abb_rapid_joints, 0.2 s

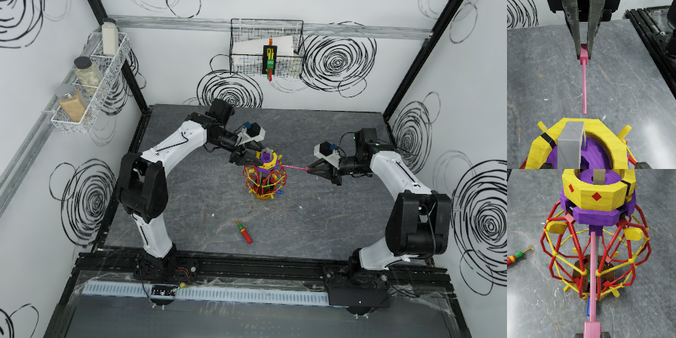R joints 1 86 61 -50 -61 -75, 289 -149 203, 11 88 -47, 99 -12 2, 10. L joints -24 103 85 -47 61 61, 304 14 242, -14 -89 -43, -99 16 0, 49. Camera -197 24 930, 55 1 -84, 4 -100 1
T_ROB_R: MoveAbsJ [0.5,85.5,61.0,-50.2,-61.2,-75.0], vmax, fine, tool0;
T_ROB_R: g_MoveTo 9.9;
T_ROB_L: MoveAbsJ [-23.6,102.6,85.5,-47.2,61.3,60.7], vmax, fine, tool0;
T_ROB_L: g_MoveTo 49.3;

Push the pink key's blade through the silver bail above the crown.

T_ROB_R: MoveAbsJ [0.7,79.6,54.7,-43.5,-60.0,-67.0], vmax, fine, tool0;
T_ROB_R: g_MoveTo 0.0;
T_ROB_L: MoveAbsJ [-23.2,104.4,88.0,-52.8,62.4,64.8], vmax, fine, tool0;
T_ROB_L: g_MoveTo 49.9;
